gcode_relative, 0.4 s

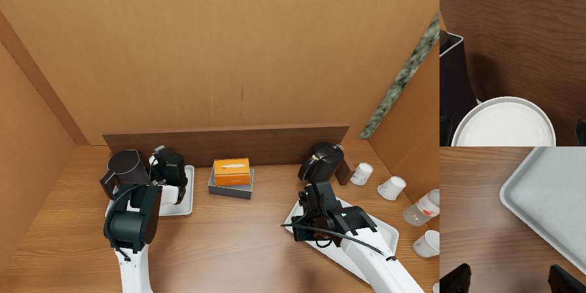R 220 -227 152, 32 0 -95, 1 -100 1, 54. L 528 296 141, 74 65 -20, 65 -76 -5, 87. Camera -43 31 820, 69 0 -73, -2 -100 -2

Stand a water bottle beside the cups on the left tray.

T1 G91 G1 X0.0 Y0.0 Z0.0 A0.0 B0.0 C0.0 S54.0
T2 G91 G1 X-26.8 Y-20.0 Z9.2 A-0.2 B-0.4 C-0.1 S88.0
